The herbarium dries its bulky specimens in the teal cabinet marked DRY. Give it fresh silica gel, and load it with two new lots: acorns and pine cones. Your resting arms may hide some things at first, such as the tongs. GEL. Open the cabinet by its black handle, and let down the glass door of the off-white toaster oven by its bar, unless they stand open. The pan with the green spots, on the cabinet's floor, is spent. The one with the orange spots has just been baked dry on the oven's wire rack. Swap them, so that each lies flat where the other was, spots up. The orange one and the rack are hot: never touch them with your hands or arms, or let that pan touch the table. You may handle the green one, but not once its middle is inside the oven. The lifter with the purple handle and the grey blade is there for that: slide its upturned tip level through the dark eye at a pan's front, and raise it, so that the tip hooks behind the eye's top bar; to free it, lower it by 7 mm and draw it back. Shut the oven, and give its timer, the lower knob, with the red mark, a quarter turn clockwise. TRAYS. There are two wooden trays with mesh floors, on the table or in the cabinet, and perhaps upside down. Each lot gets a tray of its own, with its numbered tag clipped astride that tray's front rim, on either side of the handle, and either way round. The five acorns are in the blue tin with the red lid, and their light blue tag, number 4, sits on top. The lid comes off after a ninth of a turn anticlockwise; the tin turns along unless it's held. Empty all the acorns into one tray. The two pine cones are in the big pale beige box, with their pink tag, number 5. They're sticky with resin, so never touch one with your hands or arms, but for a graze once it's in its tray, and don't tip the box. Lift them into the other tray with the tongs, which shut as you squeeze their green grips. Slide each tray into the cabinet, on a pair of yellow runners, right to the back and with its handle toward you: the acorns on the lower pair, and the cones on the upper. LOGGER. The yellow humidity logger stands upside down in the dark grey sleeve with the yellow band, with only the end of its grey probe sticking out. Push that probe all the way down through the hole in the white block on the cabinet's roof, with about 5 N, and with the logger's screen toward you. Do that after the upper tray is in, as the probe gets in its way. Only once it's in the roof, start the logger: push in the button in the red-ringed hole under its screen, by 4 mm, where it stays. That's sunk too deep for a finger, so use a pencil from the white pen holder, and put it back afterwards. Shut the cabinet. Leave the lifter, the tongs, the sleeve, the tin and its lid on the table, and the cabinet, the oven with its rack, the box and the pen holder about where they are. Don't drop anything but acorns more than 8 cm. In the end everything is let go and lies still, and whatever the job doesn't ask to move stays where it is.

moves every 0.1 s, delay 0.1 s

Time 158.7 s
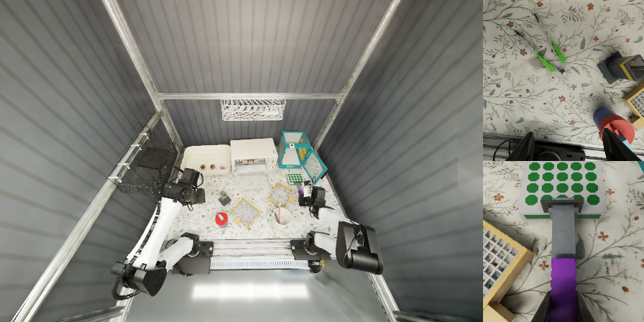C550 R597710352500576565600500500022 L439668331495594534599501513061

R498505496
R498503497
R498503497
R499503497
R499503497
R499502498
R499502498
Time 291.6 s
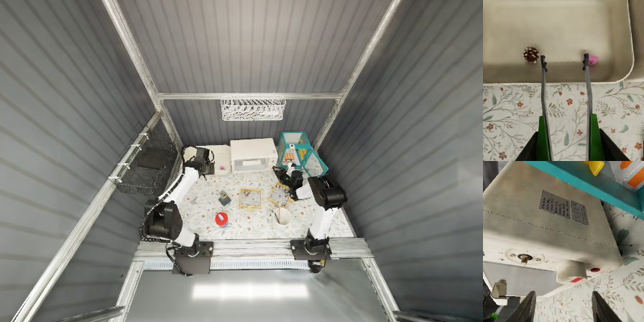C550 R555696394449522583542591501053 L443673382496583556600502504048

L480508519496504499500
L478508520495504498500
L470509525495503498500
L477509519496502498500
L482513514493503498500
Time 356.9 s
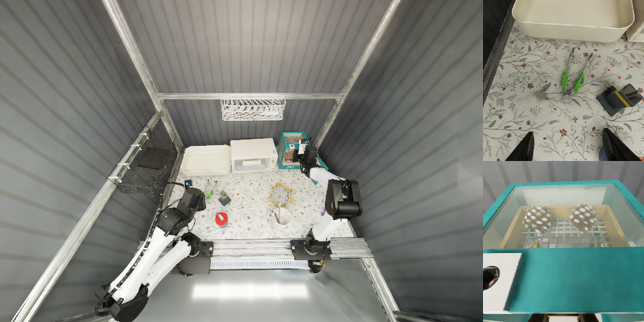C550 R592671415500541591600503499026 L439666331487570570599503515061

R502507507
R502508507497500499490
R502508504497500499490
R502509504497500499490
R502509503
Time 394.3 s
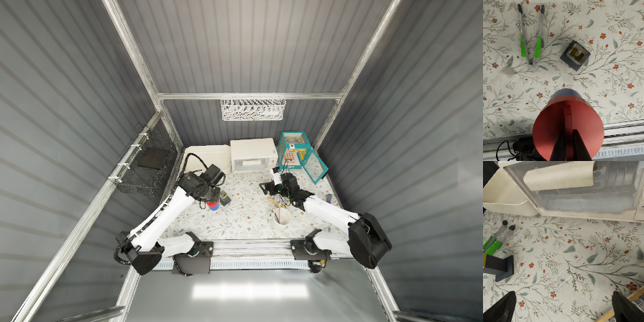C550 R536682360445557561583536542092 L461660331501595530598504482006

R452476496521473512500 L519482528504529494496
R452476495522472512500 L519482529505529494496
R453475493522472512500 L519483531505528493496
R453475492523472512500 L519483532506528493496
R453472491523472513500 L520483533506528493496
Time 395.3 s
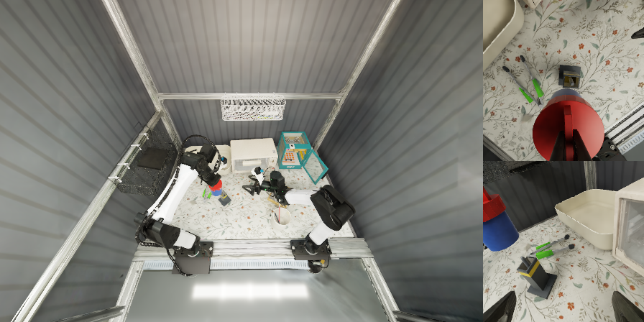C550 R505678362409523534539525589092 L465656350518596521573501431006

R470473488520479511500 L517488521504521494496
R479478488515484508500 L516488515504515494496
R483483489513486507500 L515489513504513494496
R485486489511487506500 L514489512504511493496
R484488491511488505500 L513489514504510493496
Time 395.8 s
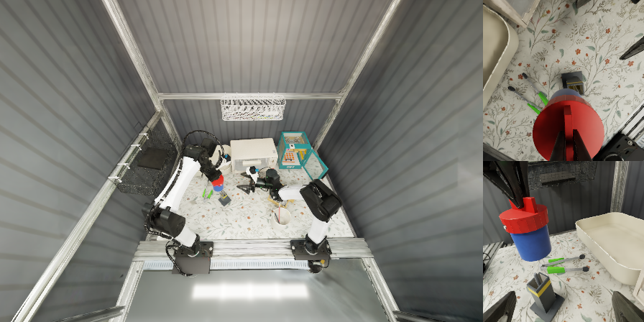C550 R496673362403511520521514597092 L467656355522596517558501419006

R485489491510489505500 L513490514504509493496
R486489490509489505500 L514490513503509494496
R486490490509489505500 L514489513503509494496
R487492491509490504500 L514489513503509494496
R490492491508491503500 L513490510503507493496
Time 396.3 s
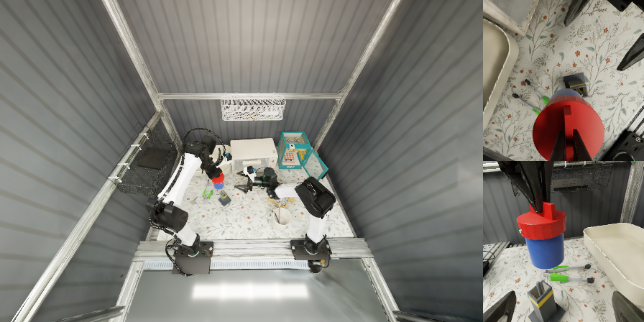C550 R491672362401506512512508599092 L468656358524596515551501414006

R493493492506493503500 L512491507503505493496
R496494492505494503500 L512490506503503493496
R496495493504495502500 L512490506503502493496
R496495493504496502500 L512490507503502493496
R496496493504496502500 L512490507503502493496
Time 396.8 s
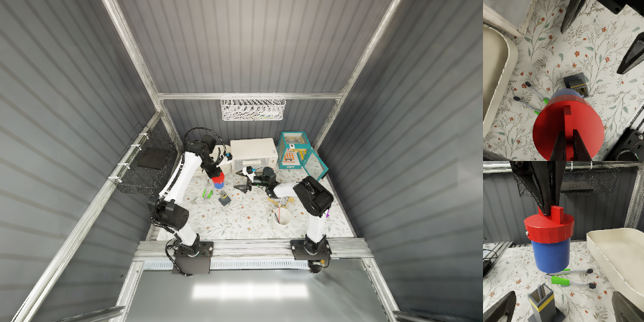C550 R490671361400504509509505599092 L468655359525596514548500412006

R497496494503496502500 L510492506503502494496
R498497496502497501500 L507495505502501496496
R499498499 L505498504
L503498504
L501499503
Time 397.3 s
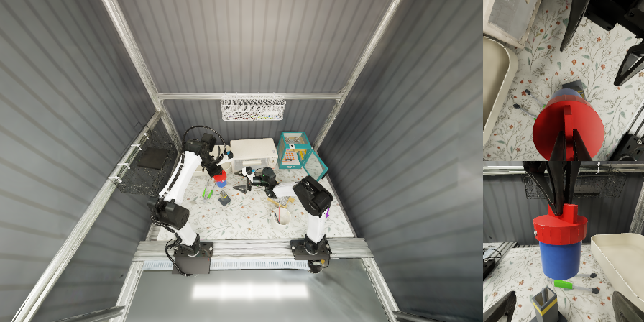C550 R489670360400502505505503600092 L471653360530594515546499411006

hold
hold
hold
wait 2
R488501501
R475501502
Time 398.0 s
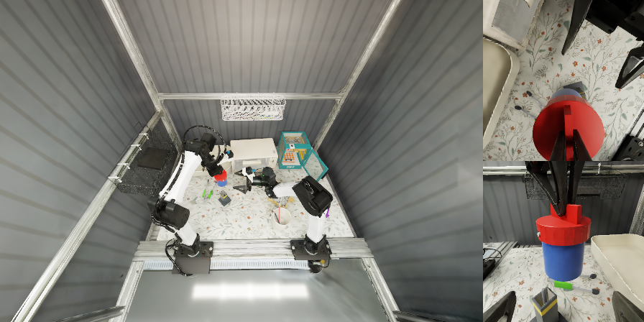C550 R489669360400502505505502600092 L471653360531594516546500411006

R467502502
R468503503
R476505505498504499500
R482505507498505498500
R485505507498505498500
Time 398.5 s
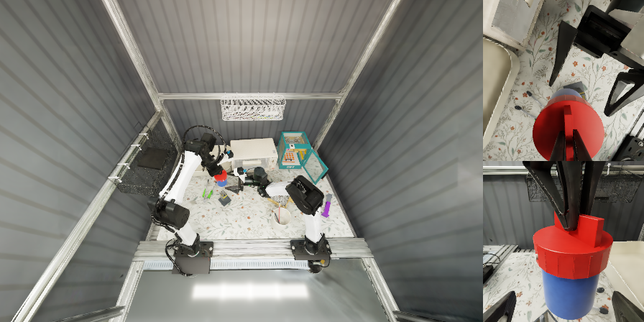C550 R477669359400501502502501600092 L471653360531594516546500411006

R487504507498504499500
R489504506499503499500
R491505505498503499500
R492504505498503499500
R492502505498503499500
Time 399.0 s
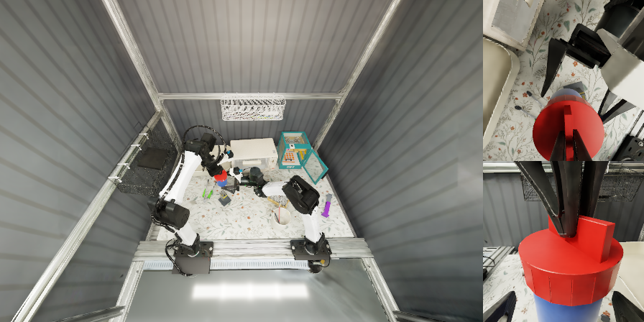C550 R472670359400501503503501600092 L471653360531594516546500411006

R491502505498503499500
R493503504498503499500
R495504504498502498500
R498504504498502498500
R499504504498502499500
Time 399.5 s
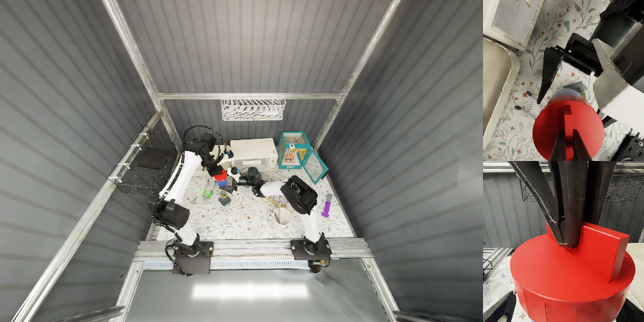C550 R469669359400501503503501600092 L471653360531594516546500411006

R500504504499502499500
R500503503
R500502503
R500501502
hold
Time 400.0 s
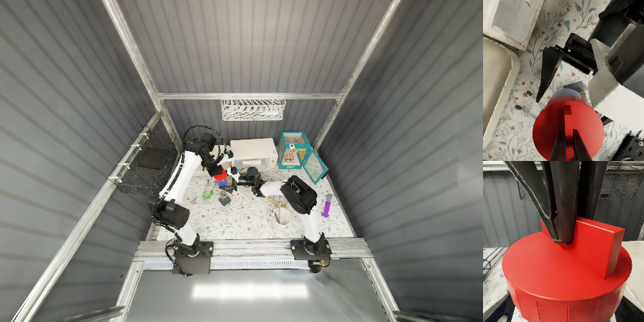C550 R469670360400502504504502600092 L471653360531594516546500411006

hold
hold
hold
R500500500500500500492
R500500500500500500492
R500500500500500500484
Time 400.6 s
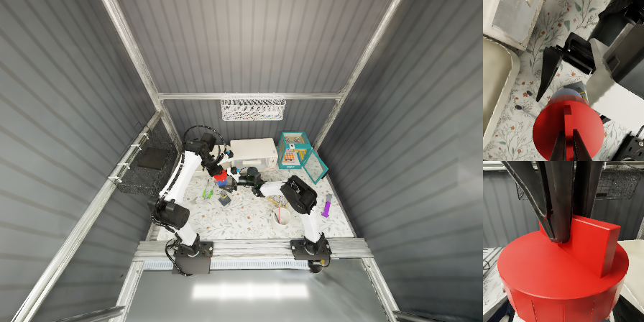C550 R469670360400503505505502600087 L471653360531594516546500411006

R500500500500500500484
R500500500500500500484
R500500500500500500484
R500500500500500500484
R500500500500500500484
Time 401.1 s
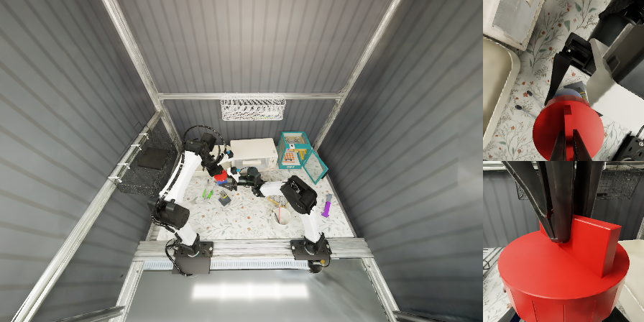C550 R469670360400503505505502600062 L471653361531594516546500411006

R500500500500500500492
R500500500500500500492
R500500500500500500492
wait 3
L501500499500492500496
L502500499500485500496
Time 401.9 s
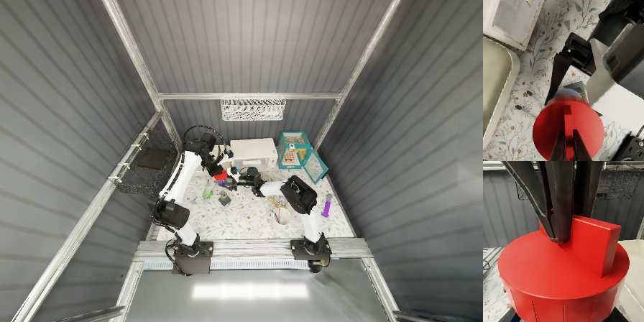C550 R469670360400503505505502600061 L471653361531594516547500411006

L501500500500478500496
L499500500501473500496
L499499500501471500496
L499499500501470500496
L499499500501470500496
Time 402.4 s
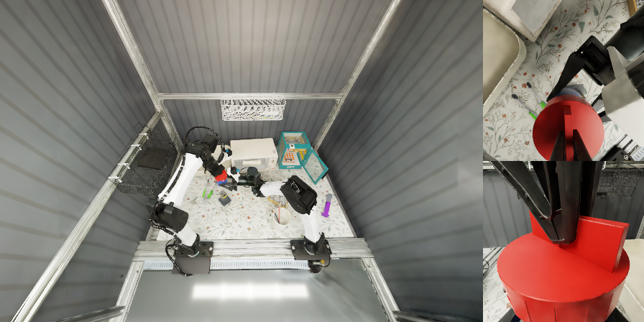C550 R469670361400503505505502600061 L470653361524594523570500428006

L499500500501470499496
L499500500502470499496
L499500500502469499496
L499500499501477499496
L499500499501485499496
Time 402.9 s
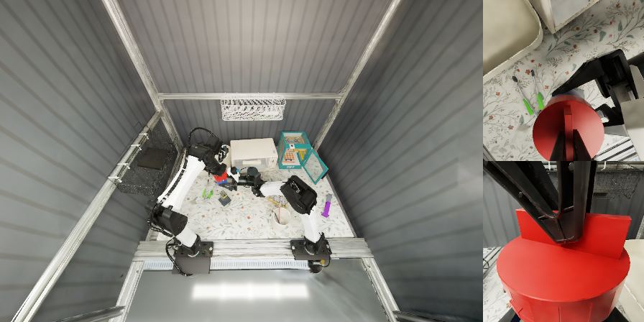C550 R469671360400503505505502600061 L470653361515594530588501452006

L500500499501492499496
L500500499501496499496
L501492499
L501484498
L501476498
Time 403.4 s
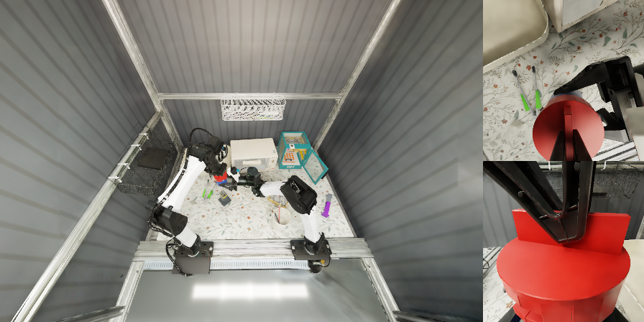C550 R469671360400503505505502600061 L469652362513594531592500460006

L501475498
L501488498
L500501496496500502496
L499508495495500503496
L500507497496500502496
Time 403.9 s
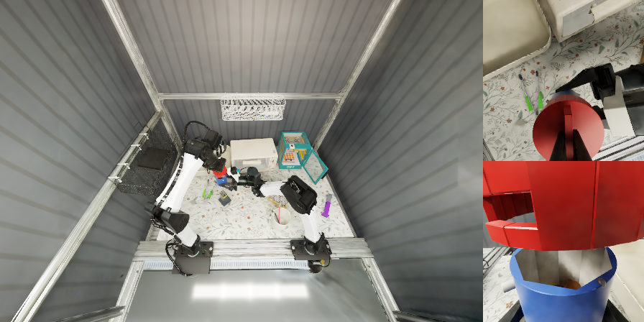C550 R469671361400503505506502600061 L469643362515593535592500461006

L500506499497500502496
L500505499
L500504500
hold
hold
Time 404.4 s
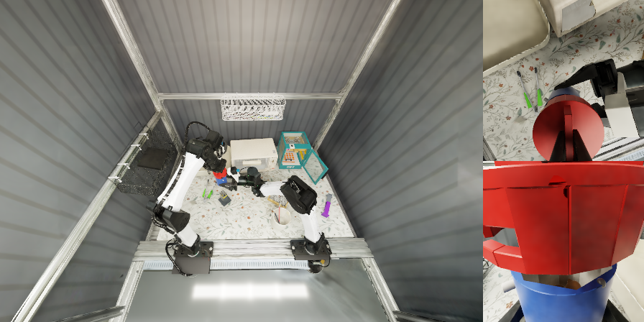C550 R469671361400503505506502600061 L470645361513594532592500461006

hold
L487495497
L473490494501499500496
L462485490
L467484491
L477482476504500499496
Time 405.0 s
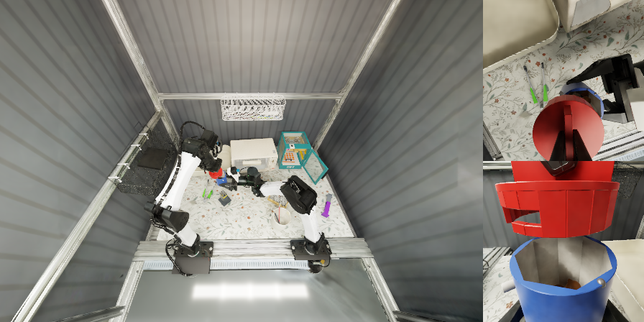C550 R469671361400503505506502600061 L462644361511595531593501464006

L485483465504501498496
L484485455504499498496
L488490465503500499496
L487498466502498499496
L486505466501496499496
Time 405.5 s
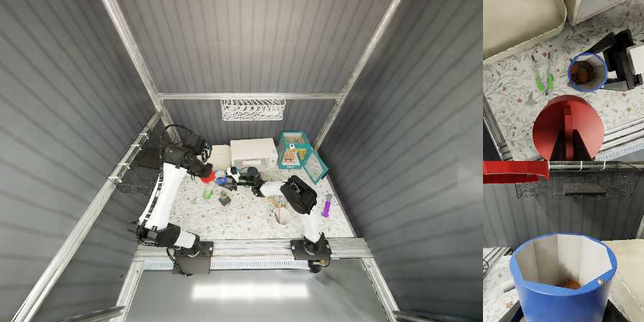C550 R469671361400503505506502600061 L456638348512592537594502465006

L483509460501494499496
L487503471503494499496
L485506472503492498496
L484513472502490499496
L481520467501488499496
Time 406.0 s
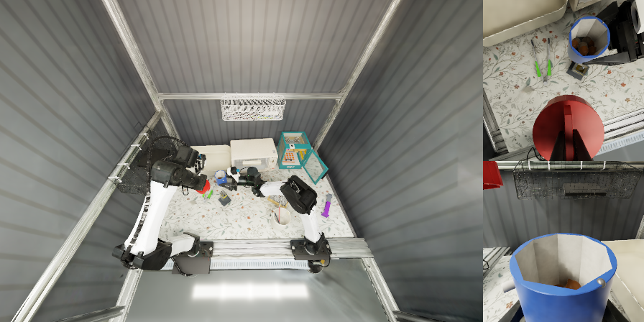C550 R469671361400503505506502600061 L451640335512592537595500470006

L484512477502490499496
L484515481503488499496
L482523483502486500496
L480532478500484500496
L484520486502487500496
